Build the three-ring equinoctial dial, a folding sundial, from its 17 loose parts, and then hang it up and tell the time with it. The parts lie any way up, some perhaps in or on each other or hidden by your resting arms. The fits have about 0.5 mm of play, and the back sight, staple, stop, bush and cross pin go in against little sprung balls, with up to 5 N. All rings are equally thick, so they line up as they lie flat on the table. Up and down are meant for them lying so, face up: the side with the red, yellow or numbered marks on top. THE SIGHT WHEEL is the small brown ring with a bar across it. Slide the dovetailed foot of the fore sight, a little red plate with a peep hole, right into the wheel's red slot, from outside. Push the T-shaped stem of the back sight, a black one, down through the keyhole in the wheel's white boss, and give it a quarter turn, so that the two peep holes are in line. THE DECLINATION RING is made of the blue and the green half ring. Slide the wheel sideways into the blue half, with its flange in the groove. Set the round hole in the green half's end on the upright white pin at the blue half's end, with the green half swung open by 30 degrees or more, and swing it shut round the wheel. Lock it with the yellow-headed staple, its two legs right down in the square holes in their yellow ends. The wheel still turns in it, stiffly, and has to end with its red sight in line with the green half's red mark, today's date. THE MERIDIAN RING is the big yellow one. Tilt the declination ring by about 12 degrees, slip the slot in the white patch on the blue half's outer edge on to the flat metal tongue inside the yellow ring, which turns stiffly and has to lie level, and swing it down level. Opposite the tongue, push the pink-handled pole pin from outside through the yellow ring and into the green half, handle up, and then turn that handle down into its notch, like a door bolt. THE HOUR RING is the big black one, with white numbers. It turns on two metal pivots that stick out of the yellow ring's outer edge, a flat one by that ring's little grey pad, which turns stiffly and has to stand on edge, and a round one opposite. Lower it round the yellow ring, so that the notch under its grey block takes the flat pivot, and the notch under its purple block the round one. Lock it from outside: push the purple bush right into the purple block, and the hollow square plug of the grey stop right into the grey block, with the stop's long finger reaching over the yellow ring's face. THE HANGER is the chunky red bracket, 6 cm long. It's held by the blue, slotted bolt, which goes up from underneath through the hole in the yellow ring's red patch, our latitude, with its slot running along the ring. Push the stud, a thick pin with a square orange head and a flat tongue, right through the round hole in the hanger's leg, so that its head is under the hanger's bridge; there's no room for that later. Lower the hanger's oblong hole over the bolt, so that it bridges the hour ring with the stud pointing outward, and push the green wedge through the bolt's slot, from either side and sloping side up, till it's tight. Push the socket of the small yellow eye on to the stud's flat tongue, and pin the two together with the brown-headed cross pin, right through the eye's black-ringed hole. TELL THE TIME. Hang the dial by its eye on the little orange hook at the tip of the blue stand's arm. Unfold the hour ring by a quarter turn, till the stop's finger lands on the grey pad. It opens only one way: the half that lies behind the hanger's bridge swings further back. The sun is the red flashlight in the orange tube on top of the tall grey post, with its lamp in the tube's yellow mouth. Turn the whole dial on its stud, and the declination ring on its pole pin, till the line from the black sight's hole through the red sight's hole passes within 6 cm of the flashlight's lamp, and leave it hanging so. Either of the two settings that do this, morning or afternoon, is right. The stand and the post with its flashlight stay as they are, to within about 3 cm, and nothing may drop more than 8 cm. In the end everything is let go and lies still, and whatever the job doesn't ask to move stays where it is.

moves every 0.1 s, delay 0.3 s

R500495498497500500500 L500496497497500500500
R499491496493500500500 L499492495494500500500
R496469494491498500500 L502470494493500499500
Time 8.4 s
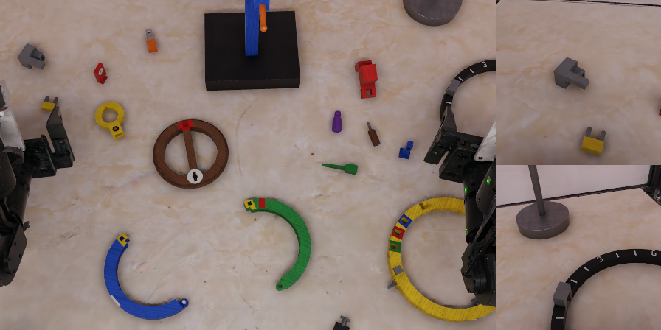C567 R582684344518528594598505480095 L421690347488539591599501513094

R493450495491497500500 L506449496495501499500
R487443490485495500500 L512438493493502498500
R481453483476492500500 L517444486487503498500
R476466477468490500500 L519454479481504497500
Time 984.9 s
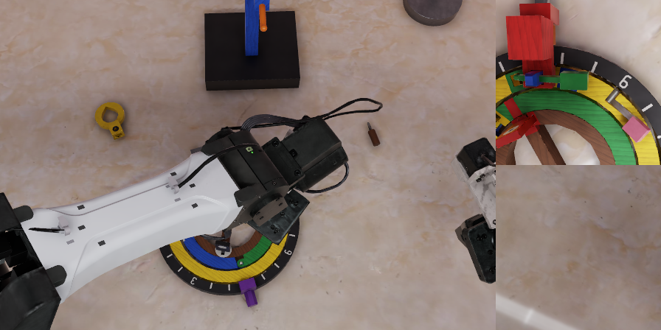C567 R570680303482591538590500543025 L506691315507595530580513442055

L503477502512504492500
L505477505510503492500
L504480505509502493500
L501482503509502494500
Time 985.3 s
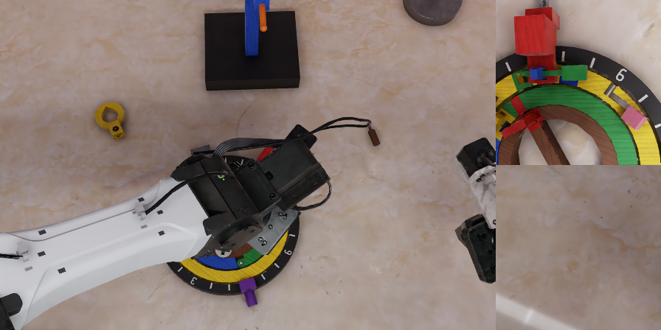C567 R570680303482591538590500543025 L504690313513592537578513439055

L499482501509503494500
L500481501509503494500
L502480503508502494500
L504482506507501495500
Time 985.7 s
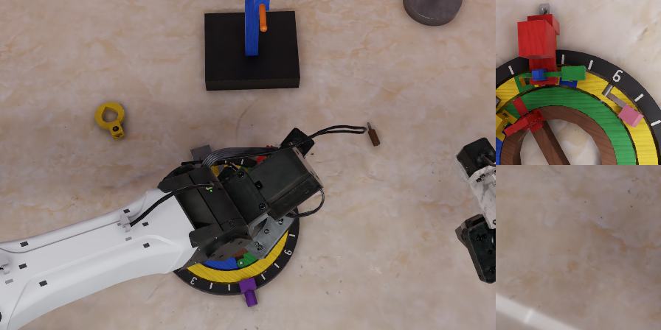C567 R570680303482591538590500543025 L503689312516590540577514438055

L504484506506501495500
L504485506506501496500
L503485505506501496500
L503485505506501496500
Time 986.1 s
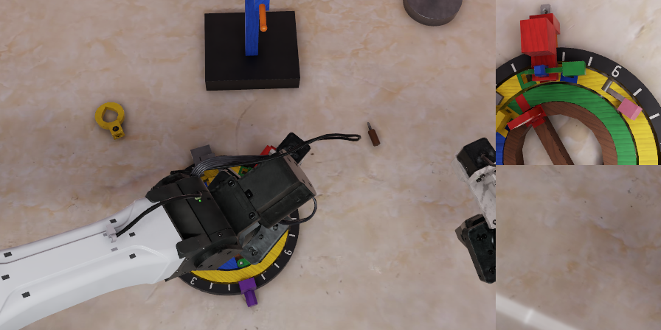C567 R570680303482591538590500543025 L503687311518589542577514438055

L503487504505501496500
L503491503503501497500
L501496502
hold
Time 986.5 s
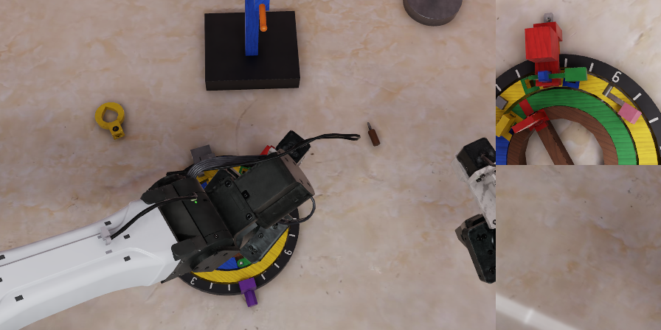C567 R570680303482591538590500543025 L503685312521587545577514438055

hold
hold
L499506505496497502500
L498512511493494504500
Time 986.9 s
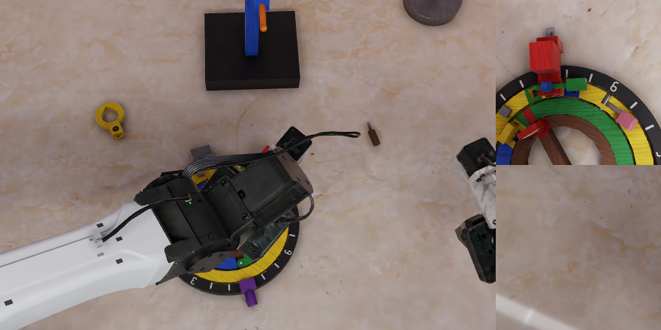C567 R570680303482591538590500543025 L504684313523585547576514437055

L501515516490493506500
L502518519489492506500
L502518515489492505500
L501516509490494504500
L501514507491494503500
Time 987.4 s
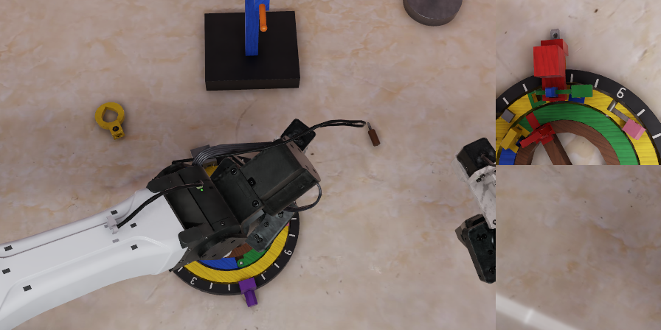C567 R570680303482591538590500543025 L505685316519587545578515439055

L500511504492496502500
L500511504493496502500
L500511504493496502500
L501512506493495502500
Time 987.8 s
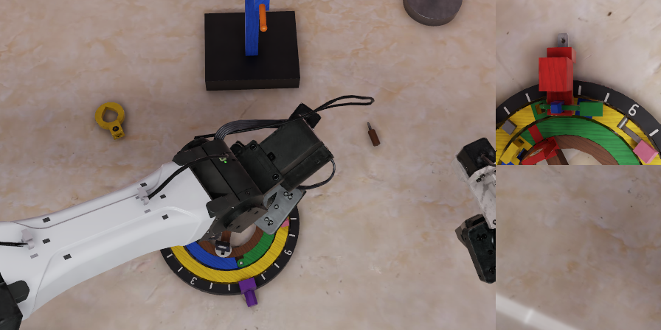C567 R570680303482591538590500543025 L506688320513590541580515442055

L501513507493495502500
L500512506493495502500
L500510503494496501500
L499509501494497501500
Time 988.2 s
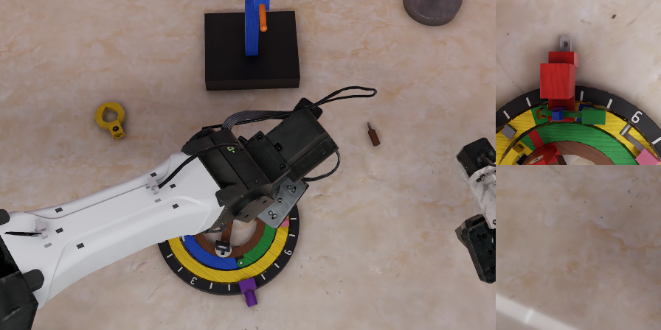C567 R570680303482591538590500543025 L507689322511591539581515443055

L499509500495497501500
L499508500495498501500
L499508500495498500500
L499508500495498500500
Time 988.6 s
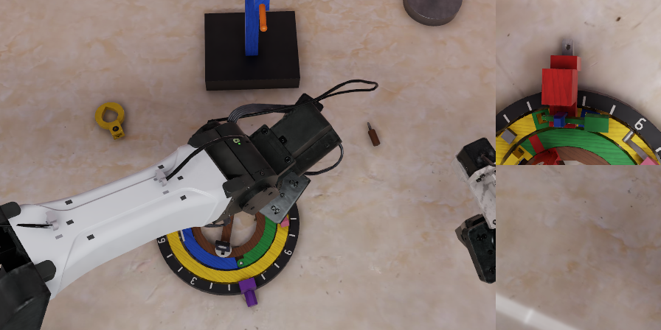C567 R570680303482591538590500543025 L507689323510592538582514444055

L499508500496498501500
L500505499497498501500
L501502499
hold
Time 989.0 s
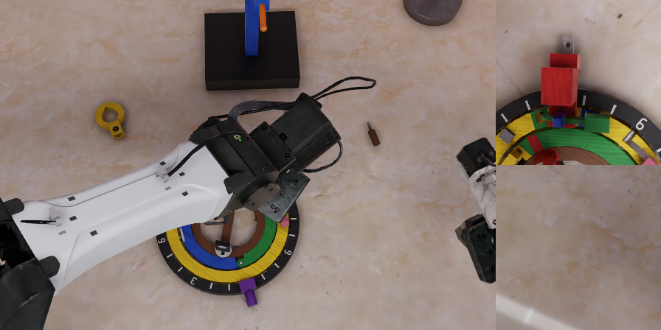C567 R570680303482591538590500543025 L506691323509593536582513445055

hold
hold
hold
L502507504501501499500
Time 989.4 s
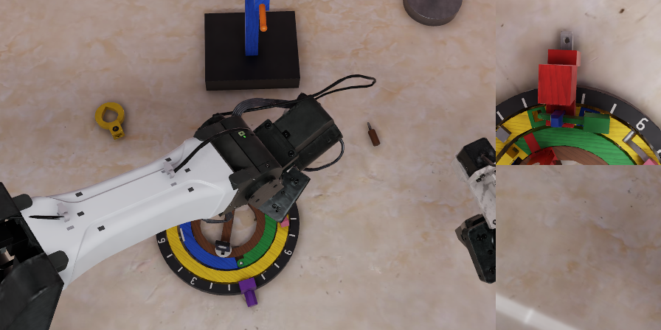C567 R570680303482591538590500543025 L507691323508594534583512446055

L504514508
L504514507
L502518507
L501518507
L500518506
L498517504
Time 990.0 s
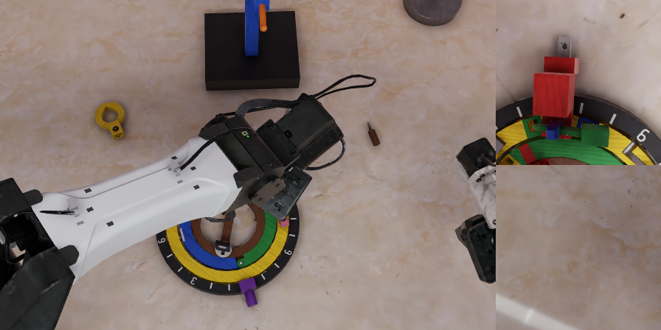C567 R570680303482591538590500543025 L507694324509594534583512446055

L498516503
L499515503
L498514503
L497514502
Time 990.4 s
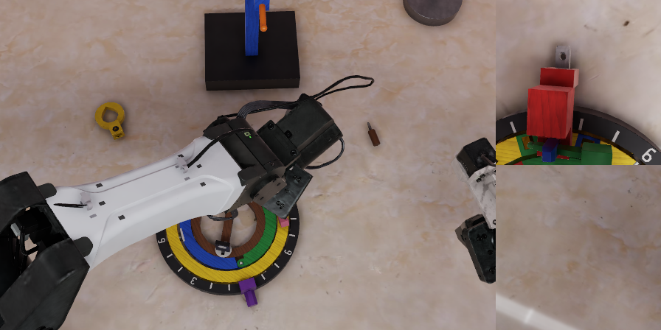C567 R570680303482591538590500543025 L508697326509593535584511447055

L497514501
L497513501500502501475
L497514500499502502475
L497512500499502502487
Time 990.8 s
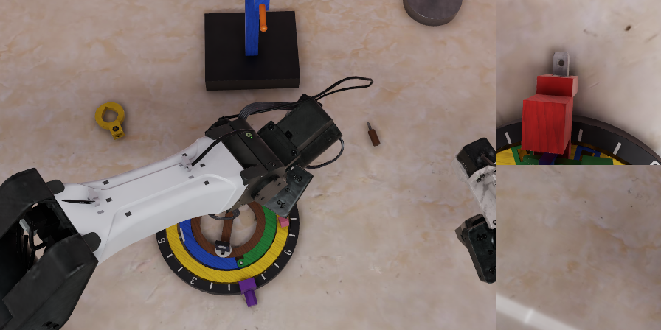C567 R570680303482591538590500543025 L509699327510593535584511447055

L497510500
L497508500
L497508500
L497508500
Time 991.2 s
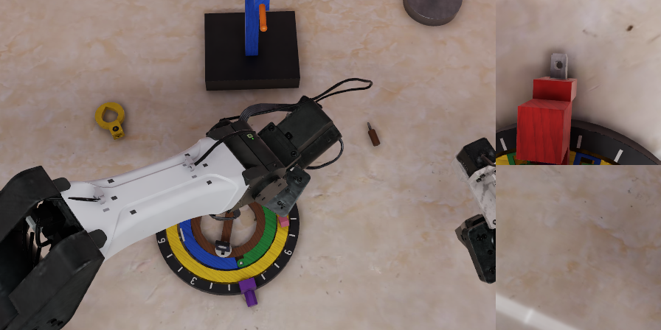C567 R570680303482591538590500543025 L509701327510593535584511447031

L497508500
L497508500
L497508500
L497508500
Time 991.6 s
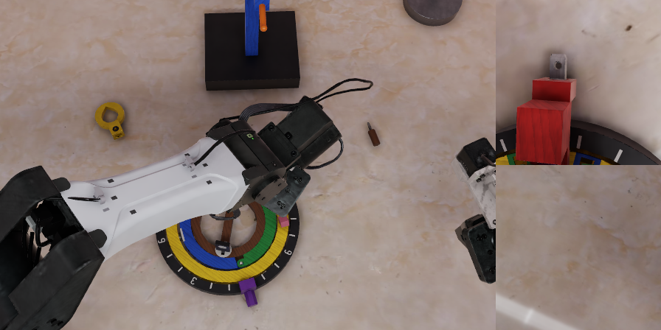C567 R570680303482591538590500543025 L509701327510593534583511446031

L497507500
L497507500
L497507500
L497507500
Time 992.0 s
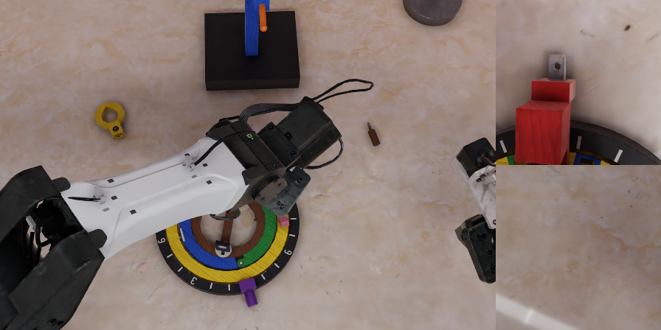C567 R570680303482591538590500543025 L509701327510593534583512445031

L497507500
L497507499
L497507500500499501525
L497507500500499501525
L495507499499499502513
L494506498
L494506498
L494506498
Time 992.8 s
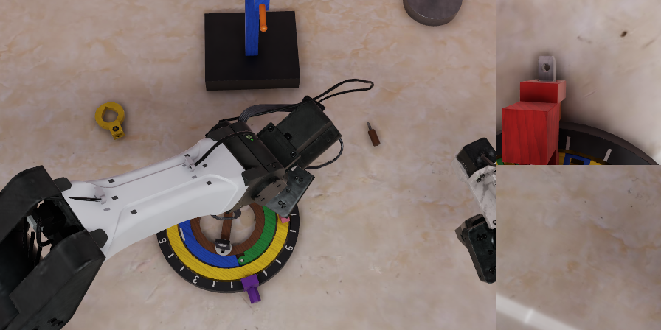C567 R570680303482591538590500543025 L510701328511593535583511445055

L493501494498499503500
L493496490498500503500
L492487487498500503500
L491477483498500503500
L492468482
L494459481
L501456489503500497500
L506456495505499495500
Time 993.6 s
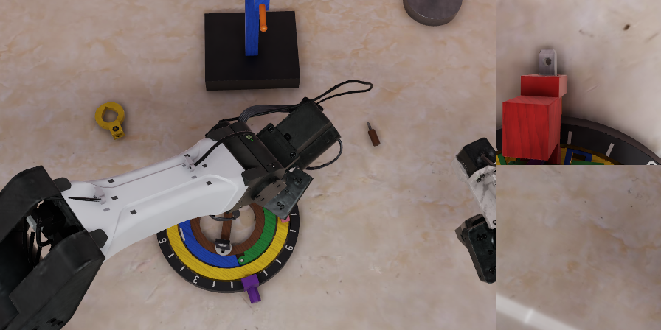C567 R570680303482591538590500543025 L508702326508594533582512445055

L510461497506499494500
L510465498506500494500
L511465499506500494500
L511465500506500494500
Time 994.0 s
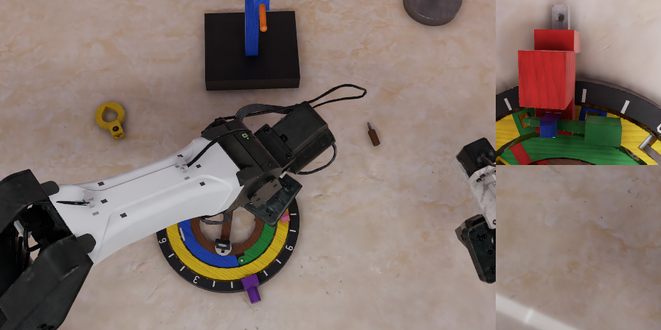C567 R570680303482591538590500543025 L504700323504595530582514444055

L510467501506500494500
L508475503505499495500
L503487502502499497500
hold
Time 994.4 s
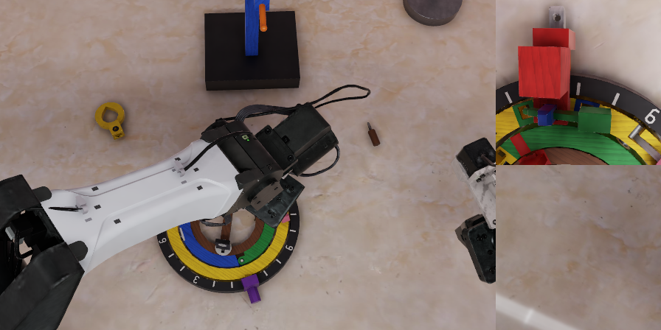C567 R570680303482591538590500543025 L505696322506595531582513444055

L499504499
L499503500
L500503500
L500503500
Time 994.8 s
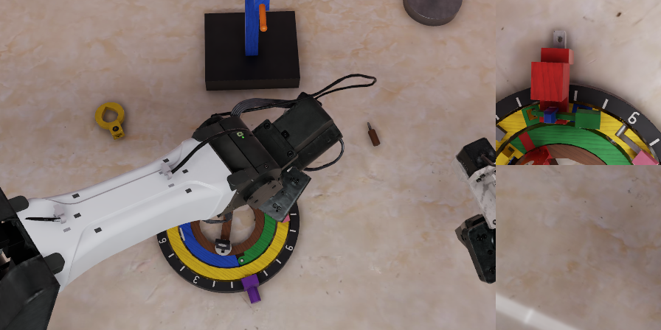C567 R570680303482591538590500543025 L507691323509593535583512445055

L500503500
L500503500
L500503500
L500503499
L501503499
L499498496503503499500
L496493493507506497500
L491488489509507496500
L491480489511508494500
L496476493511507493500
L497480496510506495500
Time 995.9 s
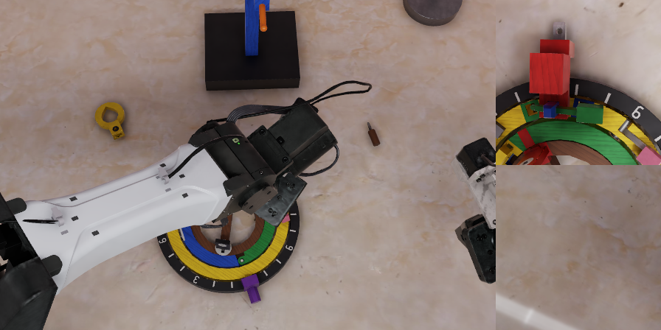C567 R570680303482591538590500543025 L505692321510593535582512444055

L497486496509505497500
L498491498507504498500
L497492498506503498500
L497490498506503498500
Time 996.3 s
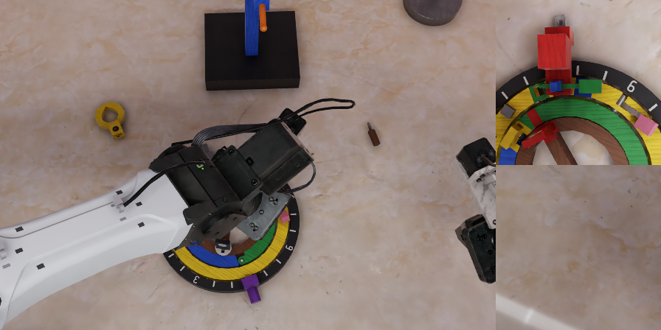C567 R570680303482591538590500543025 L502687318517590540579512440055

L496490497506503498500
L496489496507503498500
L497490497506503498500
L498492499505502498500
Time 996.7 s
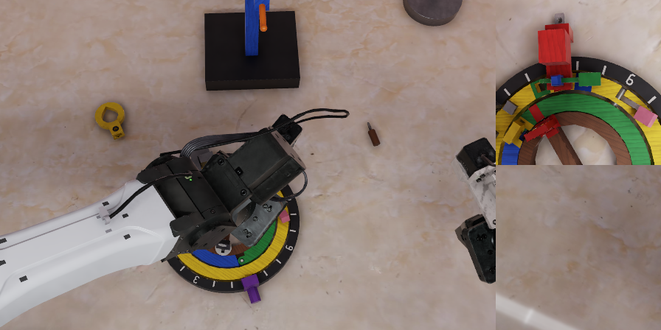C567 R570680303482591538590500543025 L501686316519589542578512439055

L499494501504501499500
L500495502504501499500
L500496501504501499500
L500496501504501499500
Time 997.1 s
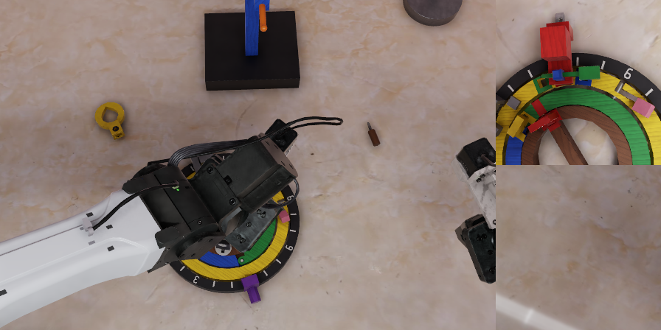C567 R570680303482591538590500543025 L500685315521587544577513438055

L499496501503501500500
L500495501503501500500
L501495502
L501497501
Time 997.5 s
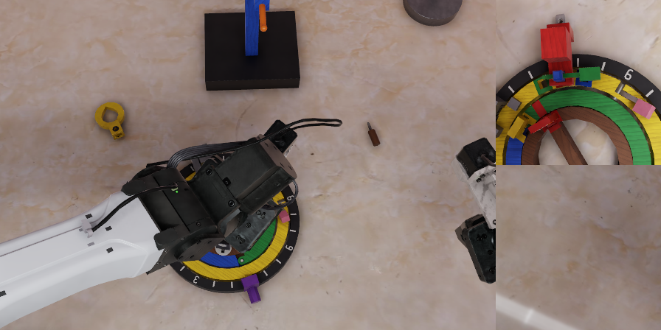C567 R570680303482591538590500543025 L500685315521587545577513438055

hold
hold
hold
L501506504496497501500
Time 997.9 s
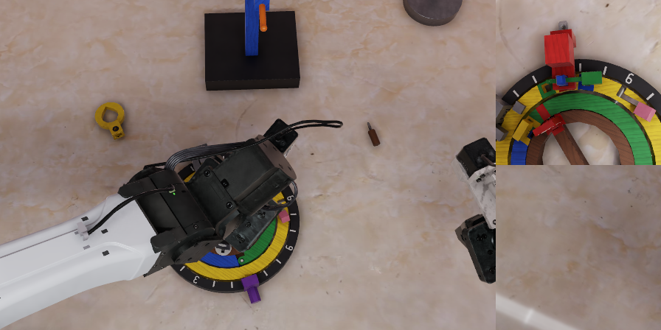C567 R570680303482591538590500543025 L500684315522586547577515437055

L502512509492493503500
L506517514490491505500
L508520516489491505500
L504521514489491505500
L501518511490492504500
L501516508490493503500
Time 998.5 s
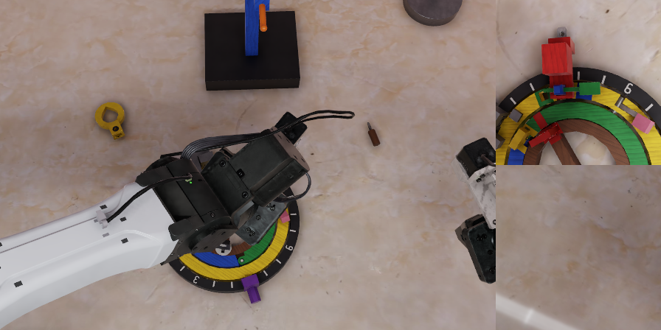C567 R570680303482591538590500543025 L503685318519587545578515439055

L501515506491493503500
L501515506492494502500
L501515505492494502500
L500515506492494502500
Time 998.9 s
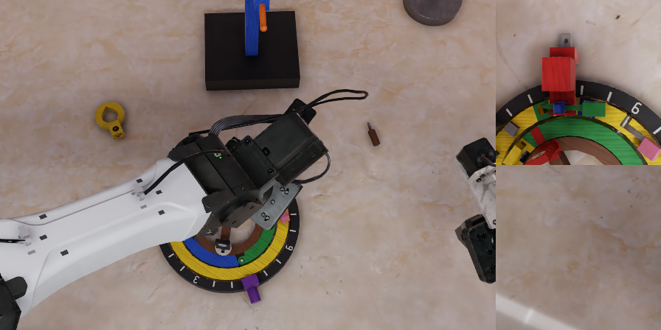C567 R570680303482591538590500543025 L505688322513590542581514443055

L500514506492495502500
L499512504493496502500
L497511501494496502500
L497511499494497501500
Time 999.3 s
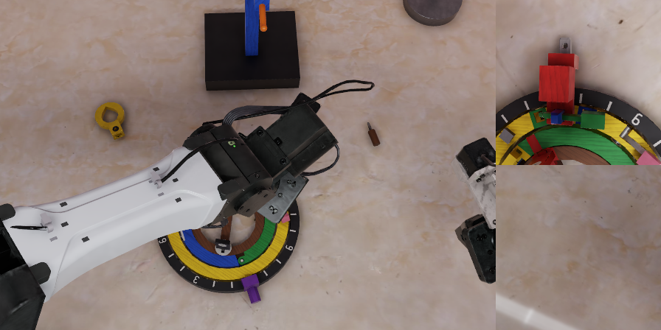C567 R570680303482591538590500543025 L507689324511591539582514445055

L497511500495497501500
L498510500495497501500
L497511500495497501500
L498509500496497501500
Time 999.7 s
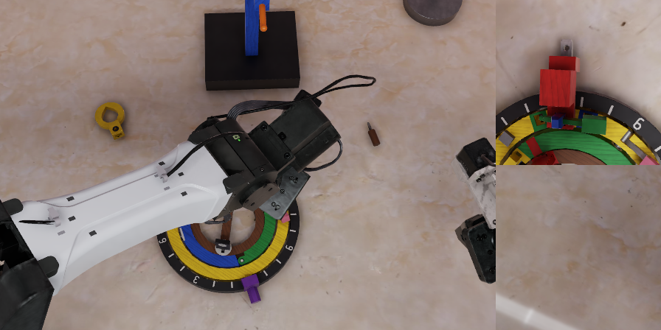C567 R570680303482591538590500543025 L507690324510592538583514446055

L498506500497498501500
hold
hold
hold
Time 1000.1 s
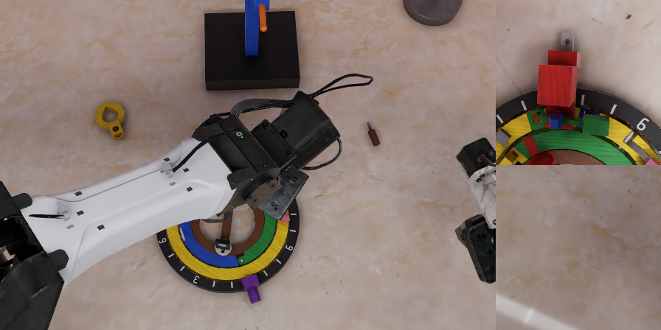C567 R570680303482591538590500543025 L506692324508593535584513447055

hold
hold
L502507504
L503515508501501499500
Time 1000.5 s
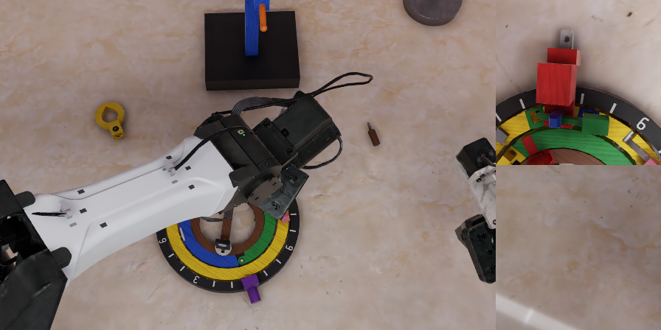C567 R570680303482591538590500543025 L506692324508594534584512448055

L504514508
L504515508
L502516506
L501518505
L499517502
L499516501
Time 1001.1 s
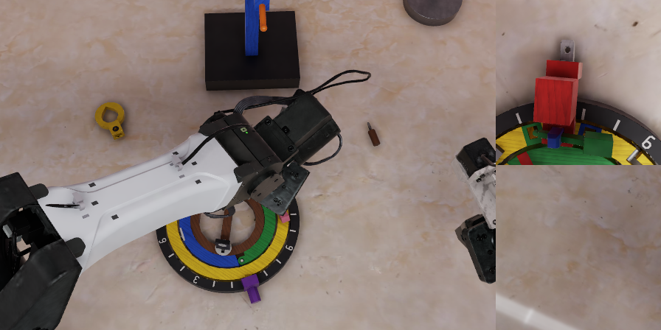C567 R570680303482591538590500543025 L507696327508593535585512449055

L500514501
L500513501
L499514501
L498514501
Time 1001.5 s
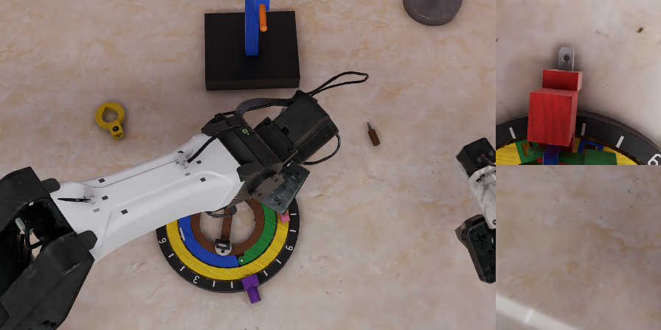C567 R570680303482591538590500543025 L507699328509593535585511449055

L498513500499502502475
L498513499499502502475
L498511499499502502487
L499510498499502502494
